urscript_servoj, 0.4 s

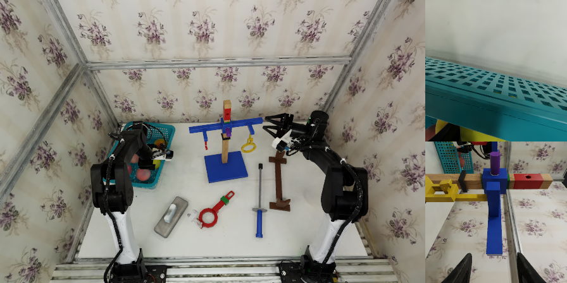R joints -7 113 79 32 -74 -91, 490 -195 279, 37 93 0, 0 0 100, 50. L joints 3 123 100 -56 6 93, 457 308 66, 19 -10 -98, -98 0 -19, 64. Camera -113 27 923, 63 0 -78, -2 -100 -1
servoj([-0.1233, 1.9766, 1.3852, 0.5535, -1.2998, -1.5847]) # right
rq_move(121) # right
servoj([0.0548, 2.1434, 1.7408, -0.9800, 0.1083, 1.6183]) # left
rq_move(82) # left

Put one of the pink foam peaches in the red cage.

rq_move(119) # right
servoj([0.0554, 2.1312, 1.8198, -1.1315, 0.0974, 1.5810]) # left
rq_move(51) # left
